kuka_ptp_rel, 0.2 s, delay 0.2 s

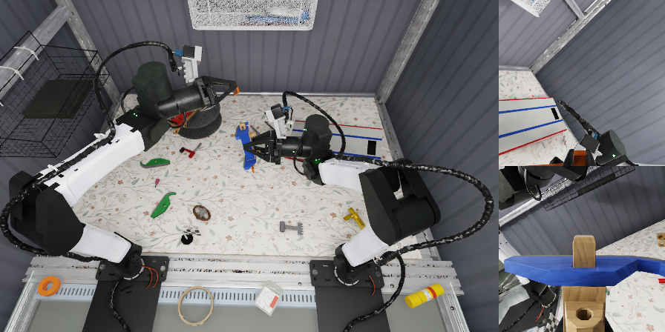R joints 23 87 40 48 -66 29, 274 -23 238, 2 100 0, 88 -2 -48, 22. L joints -27 81 69 11 36 -48, 348 17 379, 46 -89 -2, -59 -32 74, 9. Camera -189 -47 818, 56 3 -83, 3 -100 -1

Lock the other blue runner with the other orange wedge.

R: PTP_REL {A1 0.85, A2 0.25, A3 -1.73, A4 0.59, A5 0.74, A6 6.50}
R: GRIP(0.0)
L: PTP_REL {A1 0.03, A2 0.46, A3 -4.28, A4 4.65, A5 2.73, A6 -5.24}
L: GRIP(0.0)
